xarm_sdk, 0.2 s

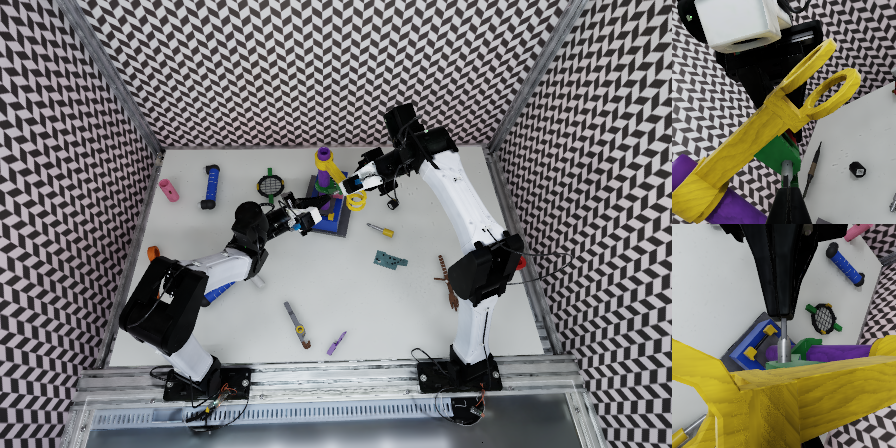R 408 -55 256, 15 64 -75, 75 43 51, 15. L 371 18 248, 45 -89 11, -61 -39 -68, 2. Camera -92 19 943, 49 -3 -87, -3 -100 2
right.set_servo_cartesian([408.1, -55.0, 256.0, 145.8, -24.4, 135.4])
right.set_gripper_position(137)
left.set_servo_cartesian([370.8, 17.8, 248.4, -81.1, -46.2, -159.6])
left.set_gripper_position(22)

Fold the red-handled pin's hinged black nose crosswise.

right.set_servo_cartesian([406.1, -51.8, 255.5, 146.4, -25.4, 135.5])
right.set_gripper_position(0)
left.set_servo_cartesian([370.9, 18.2, 248.0, -81.2, -46.3, -159.4])
left.set_gripper_position(0)
